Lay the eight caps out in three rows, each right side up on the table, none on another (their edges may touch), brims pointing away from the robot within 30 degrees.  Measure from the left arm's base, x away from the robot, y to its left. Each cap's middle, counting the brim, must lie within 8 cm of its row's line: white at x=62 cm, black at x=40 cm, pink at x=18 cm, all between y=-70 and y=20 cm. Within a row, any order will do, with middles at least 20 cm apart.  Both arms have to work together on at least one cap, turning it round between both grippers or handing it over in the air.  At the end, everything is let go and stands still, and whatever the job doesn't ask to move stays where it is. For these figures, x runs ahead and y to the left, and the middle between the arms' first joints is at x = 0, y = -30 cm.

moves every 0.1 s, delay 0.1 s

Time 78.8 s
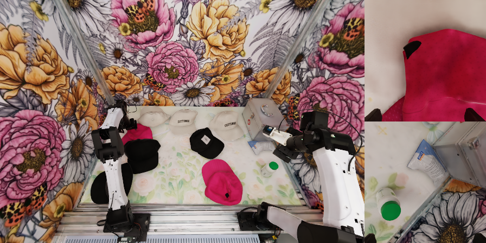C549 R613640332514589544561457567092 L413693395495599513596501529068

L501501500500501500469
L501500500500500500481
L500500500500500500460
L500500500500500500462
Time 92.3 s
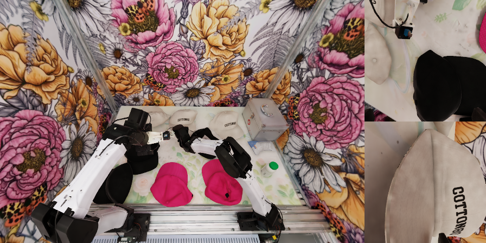C549 R502690399494548588504412548022 L463643345512588547511546412092

R505471504508499499486
R504469503506500499491
R505467502504500500487
R505468500502500500489
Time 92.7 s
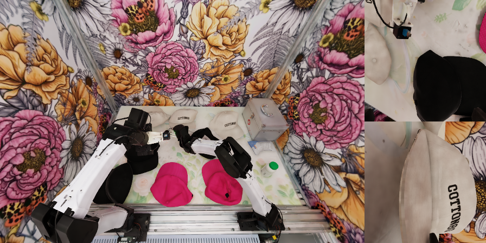C549 R503685401494542591503409542007 L463643345512588547511546412092

R507472496501499500493
R507480493
R509466489502499499500
R511451486504499500500
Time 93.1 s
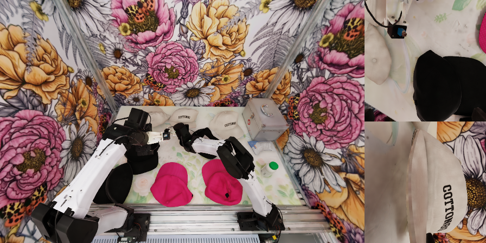C549 R504682400495542591502409542005 L463643345512588547511546412092

R513441484507499501496
R512434484509499501496
R510443486508499501496
R508453489507500500496
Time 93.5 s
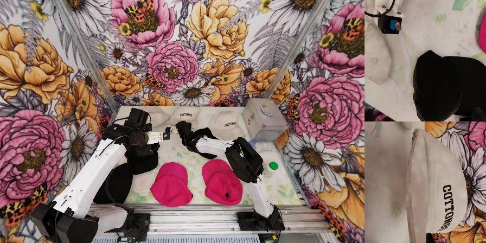C549 R506669396494538592503408538005 L463643345512588547511546412092

R507468492505500500496
R506478494503500499496
R506483495
R505482496
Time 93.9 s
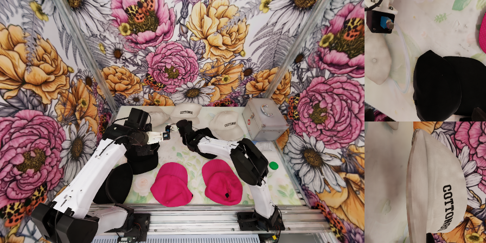C549 R507665395494536593503407537005 L463643345512588547511546412092

R505482496
R505482496
R504482497
R503486498
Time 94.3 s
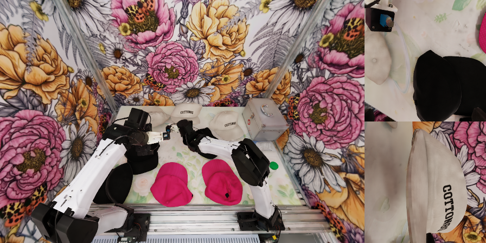C549 R507662394494535593502407536005 L463643345512588547511546412092

R501494499
hold
R500505500
R500505500
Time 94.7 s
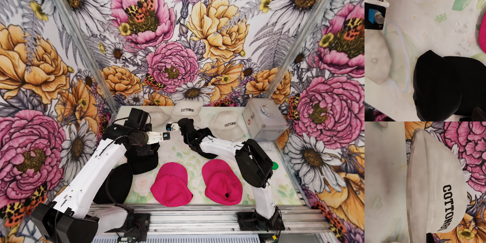C549 R508659394494534594503406534005 L463643345512588547511546412092

R499504500
R499504501
R499503501
R499503501
R499503501
R499503501
R499503501
R501503494499496500496 L503499499497496497500
R503504487498492499496 L506499498495493493500
R508504470497481499496 L514497496488483486494
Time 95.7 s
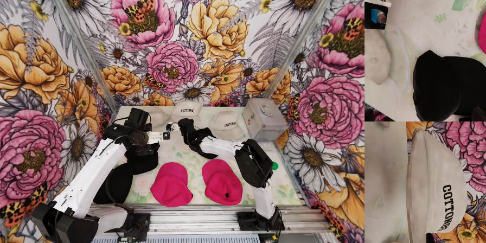C549 R509663392493537593500407537005 L464643345513588546513544411092

R511493456497472500496 L521496494482474479494
R512479442500462504496 L529495491474464474489
R510470437502456507496 L535497486467457470492
R509474431505452508496 L538498482461451471489
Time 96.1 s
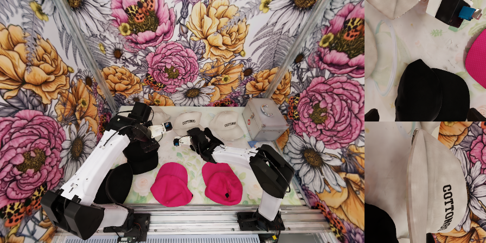C549 R515668373468546583485411543005 L471640345521592534545522413080

R505481427506449507496 L538498479457447473493
R503486422508448507496 L535497479457449478491
R503487419510448508496 L531498478458452482494
R503486422512451509496 L523499480465462488495
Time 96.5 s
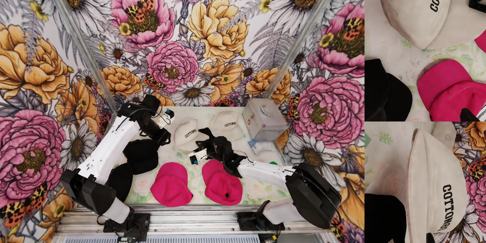C549 R521667354438544565474410535005 L481639343532594515577483439069

R503485427513455510496 L517500482472470492500
R499485443512464509496 L509500485481481496500
R498486455510471508496 L505500488488489498500
R496488471507480506496 L502501491493495500500
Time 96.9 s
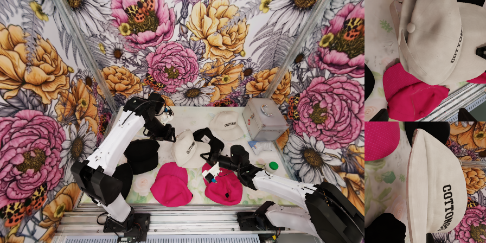C549 R522665334414534539471406516005 L487638340538592502588464470066

R497490482505487505496 L502502494495497500500
R498492489504492504496 L501502495496499501500
R499494492503495503496 L502502496497499501500
R500495494502496502496 L501502496
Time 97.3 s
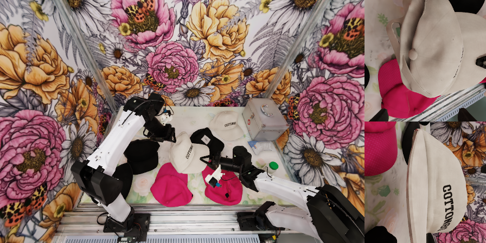C549 R521664330410530533472405511005 L487638339538592500589463473066

R500495495501497502496 L501501497
R500496496501497502496
R500498497
hold
